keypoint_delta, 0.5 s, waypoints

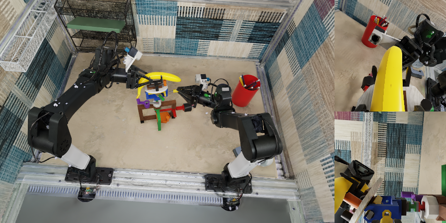R 71 727 518, -93 0 37, 1 100 3, 12. L -61 654 523, 97 23 7, 18 -50 -85, 43. Camera 946, 2 87 49, 100 -2 0

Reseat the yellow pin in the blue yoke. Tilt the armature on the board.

R500502508495508485494483485 L500499499492523537507480463
